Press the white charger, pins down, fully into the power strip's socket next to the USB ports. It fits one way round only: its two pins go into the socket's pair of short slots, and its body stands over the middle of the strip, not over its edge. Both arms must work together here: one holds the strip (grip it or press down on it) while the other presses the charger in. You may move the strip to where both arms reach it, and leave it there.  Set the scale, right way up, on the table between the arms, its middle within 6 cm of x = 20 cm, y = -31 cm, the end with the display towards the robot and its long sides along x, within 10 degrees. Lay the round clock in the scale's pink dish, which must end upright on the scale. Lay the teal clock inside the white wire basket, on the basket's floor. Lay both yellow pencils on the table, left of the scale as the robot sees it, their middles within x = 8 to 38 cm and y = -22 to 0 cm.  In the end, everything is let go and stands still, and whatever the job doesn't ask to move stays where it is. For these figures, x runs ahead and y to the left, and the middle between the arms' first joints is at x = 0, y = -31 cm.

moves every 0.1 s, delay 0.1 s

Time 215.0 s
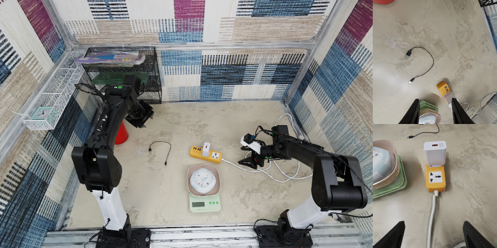C551 R560700361425561524533503594075 L454666386517594531564466569040

L422476539525512533490
L422481544523511535494
L422485549519509537491
L422489554516506539494
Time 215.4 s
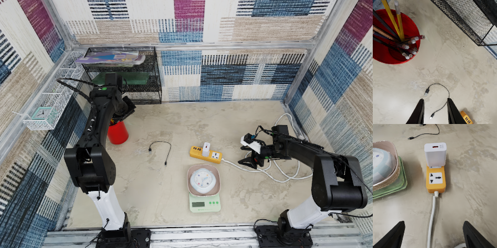C551 R560700361424561524532503595075 L430665397495588548578474556028

L425497553511504538491
L428495551510502537494
L444492540510501528500
L459491530511500521500
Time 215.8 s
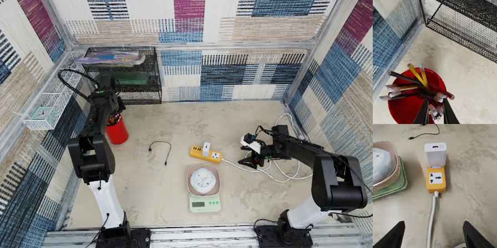C551 R560700361424561524532503595075 L410674411471581551586498551018

L476483519510500513500
L486480511509500509500
L491481507507500506500
L492483504506499505500
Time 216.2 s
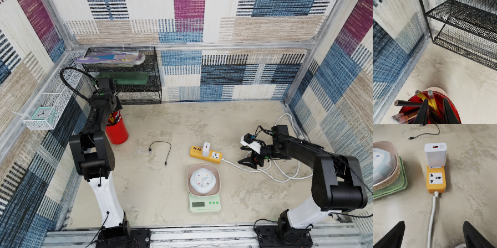C551 R560700361424561524532503595075 L404675417463574556586506550018

L493483502505499504500
L493483502505499503500
L494484501504499503500
L496486500503499502500
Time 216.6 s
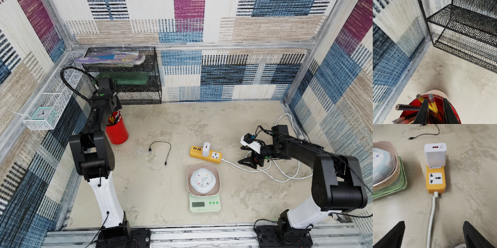C551 R560700361424561524532503595075 L403674418461572557586507550018

L498487499503499501500
L500488499
L500489499
L500489499
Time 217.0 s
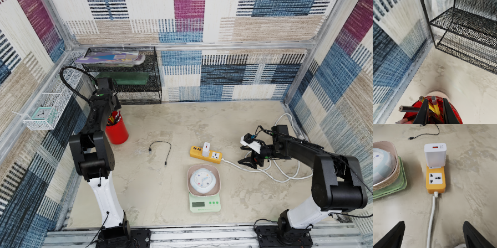C551 R560700361424561524532503595075 L402674418460571557586507551018

L500492499
L500495500
hold
hold
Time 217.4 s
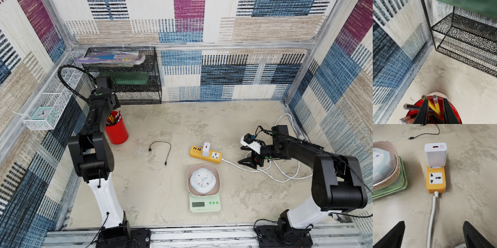C551 R560700361424561524532503595075 L402671418460570559586506551018

hold
L499506501500491500500
L497510502501482500500
L496514503501480501500
L498524504499483500500
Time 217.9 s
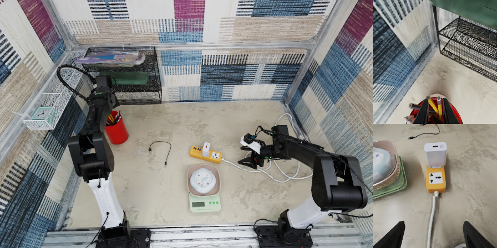C551 R560700361424561524532503595075 L400668417454568557581505559018

L500535502496489499500
L499538501494493499500
L499535501495496499500
L500535501495498499500
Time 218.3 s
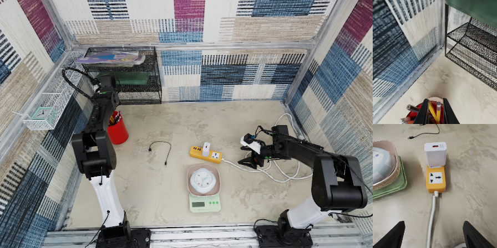C551 R560700361424561524532503595075 L399671418448566553574504567018

L501534502495499499500
L501531502495499499500
L502528502495499500500
L502528502495499500500
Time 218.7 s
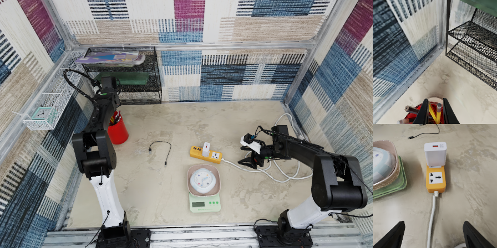C551 R560700361424561524532503595075 L399672418448566553574504568018

L502528501495499499500
L502529501494499499500
L502527500494500499500
L502518499496500499500
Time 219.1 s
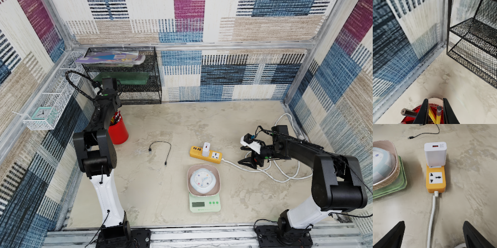C551 R560700361424561524532503595075 L398677419446567551572505569018

L503510498497501499495
L504509497497501499495
L504509497497501498493
L505509498497501498494
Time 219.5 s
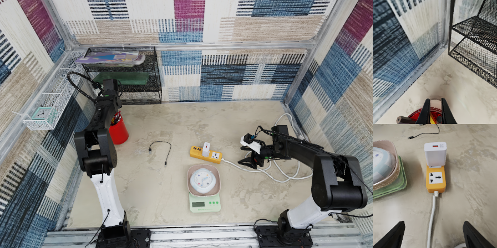C551 R560700361424561524532503595075 L398677419445566551572506569012

L505509498497502498495
L505509498497502498495
L505508498497502498495
L505508498497502498500
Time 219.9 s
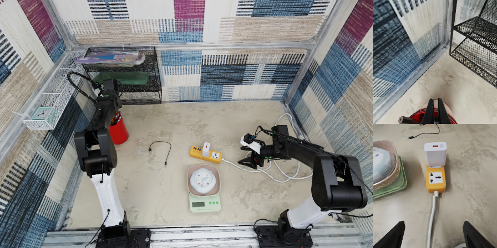C551 R560700361424561524532503595075 L398677419444566551571506570005

L504501498499502500500
L503493497502502502500
L504484495506502505506
L504474493509502508500
L505464490513501512500
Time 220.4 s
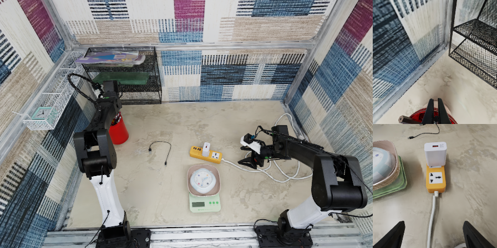C551 R560700361425561524532503595075 L399677418444563554572504569005

L503453488516500515500
L502443485520499517500
L500433483525497520500
L499423482527496520500
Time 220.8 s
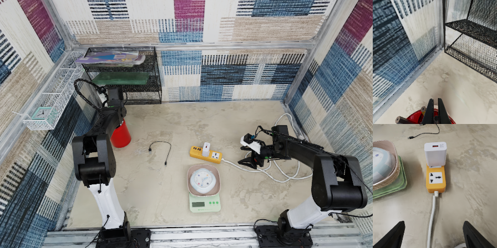C551 R560700361425561524532503595075 L404676413443556560575505566005

L498415482528495520500
L492403489526494517500
L488391494525493513500
L485382497523492510500
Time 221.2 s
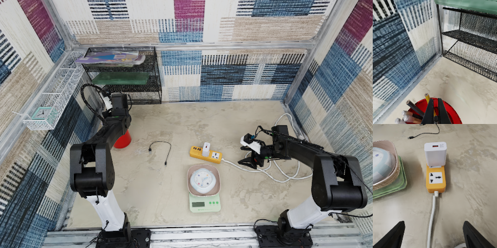C551 R560700361425561524532503595075 L408668408440543567577508564005

L485379497521492508500
L487382493518493507500
L488389488515493506500
L488397486512494505500
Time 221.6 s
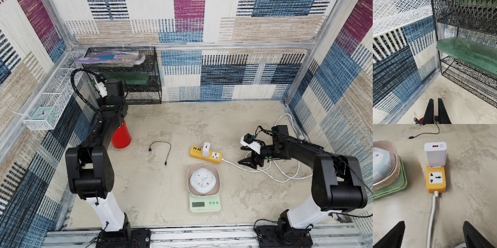C551 R560700361425561524532503595075 L407646411438536570576505565005

L489402485511494505500
L489424485510494505500
L489449487508494505500
L488469489506494504500
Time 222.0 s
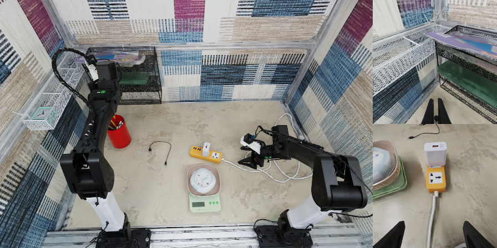C551 R560700361425561524532503595075 L407629410438533571576502565005

L488469491507494504500
L488465492509494505500
L489461492511494505500
L489461493511494504500
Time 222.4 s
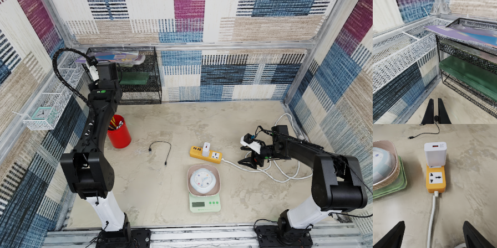C551 R560700361425561524532503595075 L407631409437534569575506566005

L492464494511495503500
L495473495509497502500
L497485496505498501500
L499492496
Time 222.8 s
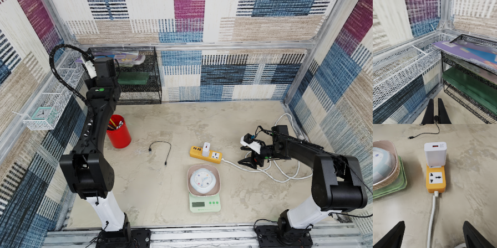C551 R560700361425561524532503595075 L405623409433527569572502569005

L500495496
L500495497
L500497498
hold
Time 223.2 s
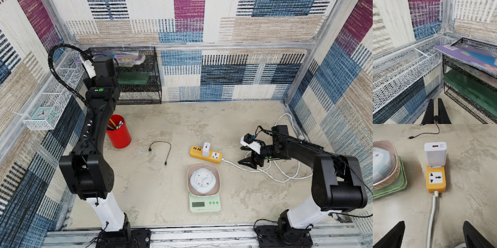C551 R560700361425561524532503595075 L405622408432526569572501570005

hold
hold
hold
hold
L500503501
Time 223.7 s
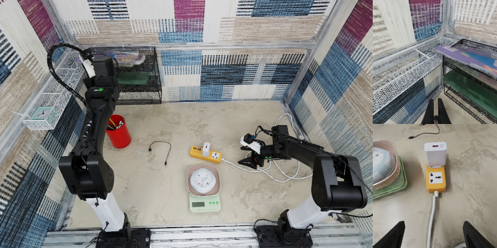C551 R560700361425561524532503595075 L405621408432525569572501570005

L500503501
L500503501
L500503501
L501503501
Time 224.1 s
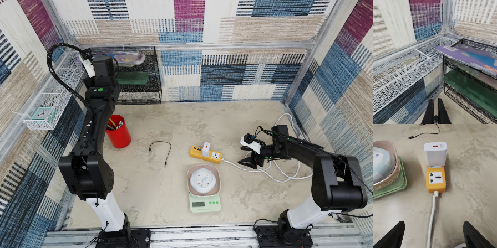C551 R560700361425561524532503595075 L405621408432526569572501570005

L501502501
L499487489497503499500
L496472476494504498500
L499465464491506495500
L504468455487508494500
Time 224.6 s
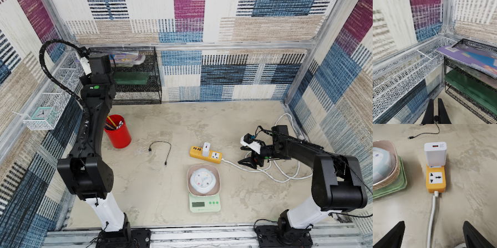C551 R560700361425561524532503595075 L404616405434528570573502568005

L518499453481511491500
L528528455475512488500
L536557460470513485500
L541567464469514483500
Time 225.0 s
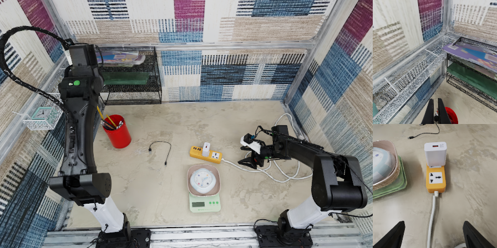C551 R560700361425561524532503595075 L407610389444544570580504560005

L548574465470514482500
L551577463470514482500
L552578463471512483500
L551576464471510483500
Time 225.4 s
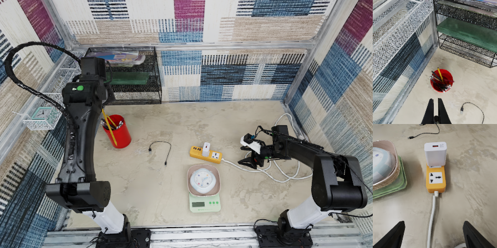C551 R560700361425561524532503595075 L421631379463571560588506547005

L550577465471507484500
L548577465470504485500
L544578466470503486500
L541576467470502487500
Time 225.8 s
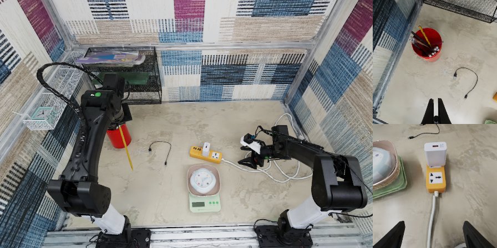C551 R560700361425561524532503595075 L435653370479590539593505538005

L536579472470501488500
L533582476470501488500
L526588483470500489500
L520589489471500489500
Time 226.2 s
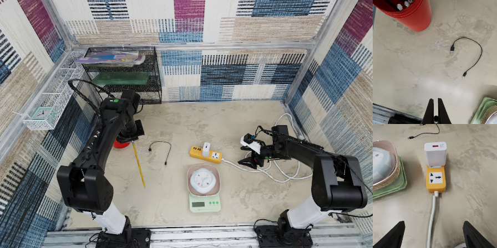C551 R560700361425561524532503595075 L444676363490599512594505535005

L512589497474499488500
L506590502476498488500
L501582501481498489500
L501573499485500491500
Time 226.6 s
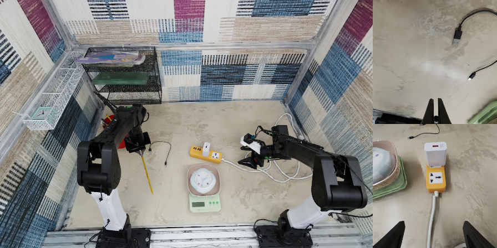C551 R560700361425561524532503595075 L446702365500599489593504537005

L503559495490502494500
L504551494494502496500
L503536491495502498500
L502524489495502499500
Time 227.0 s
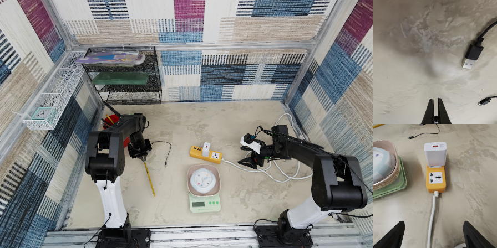C551 R560700361425561524532503595075 L446715366505599485593501537005

L501515489495502499500
L501512486493501500500
L500512483492501500500
L500512482492501500500
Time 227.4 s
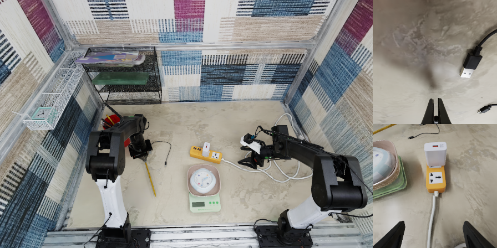C551 R560700361425561524532503595075 L446717368505599488593500536005

L500511483492501500500
L500508488494501500500
L501503493496501500500
L501500496
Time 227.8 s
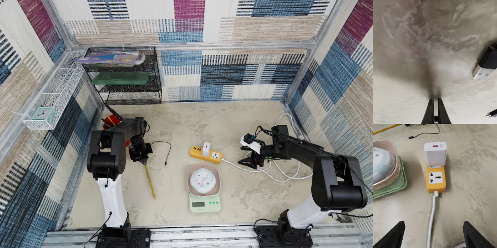C551 R560700361425561524532503595075 L446720364505598482593502536005

L501499498
hold
hold
hold
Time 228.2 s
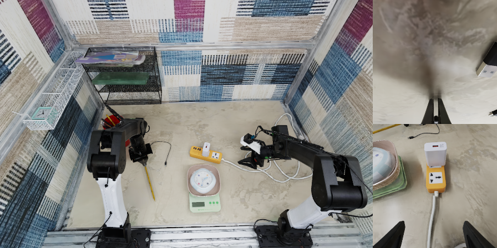C551 R560700361425561524532503595075 L446720363505598480593502535005

hold
hold
L500500501501500500514
L500500501501500500508
L500499501501500500511
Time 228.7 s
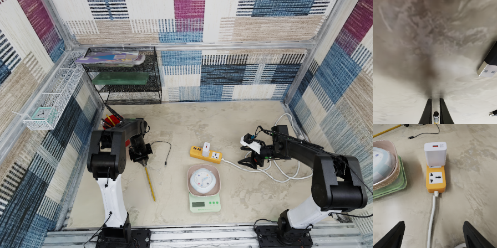C551 R560700361425561524532503595075 L446720363505598480593502535015

L500499501501500500505
L500499501501500500506
hold
L500481501
